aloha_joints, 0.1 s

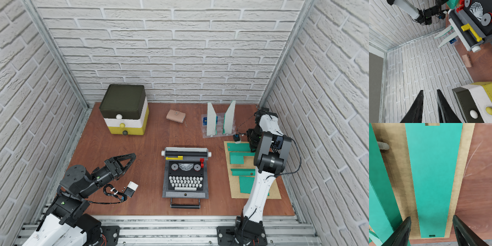R joints -18 129 106 -65 0 -107, 424 -439 31, 2 -1 -100, 100 -2 2, 64. L joints -26 29 26 0 22 111, 210 131 283, 66 -75 -4, 23 25 -94, 23. Camera -124 -56 905, 63 -1 -78, 0 -100 1
[-0.456, 0.508, 0.462, 0.006, 0.390, 1.935, 0.25, -0.308, 2.258, 1.847, -1.130, -0.001, -1.861, 0.69]

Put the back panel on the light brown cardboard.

[-0.456, 0.508, 0.462, 0.006, 0.390, 1.935, 0.25, -0.324, 2.088, 1.909, -1.282, -0.005, -1.874, 0.69]
